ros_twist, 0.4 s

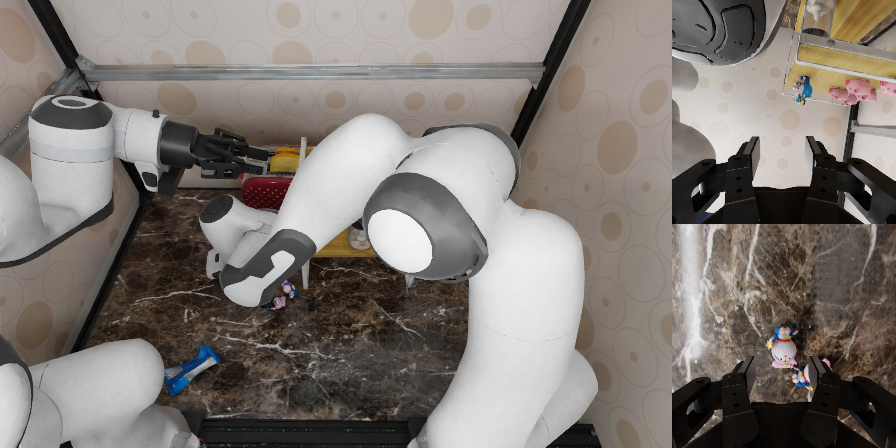R 322 101 73, 3 -17 -99, 98 18 0, 48. L 370 79 459, 4 -96 -28, 98 10 -17, 41. Camera -137 -69 892, 64 1 -77, 2 -100 0

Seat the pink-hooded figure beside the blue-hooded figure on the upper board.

right_twist: {linear: {x: 0.000, y: -0.001, z: -0.019}, angular: {x: 0.00, y: 0.00, z: 0.00}}
right_gripper: {position: 0.048}
left_twist: {linear: {x: 0.000, y: 0.000, z: 0.000}, angular: {x: 0.00, y: 0.00, z: 0.00}}
left_gripper: {position: 0.041}
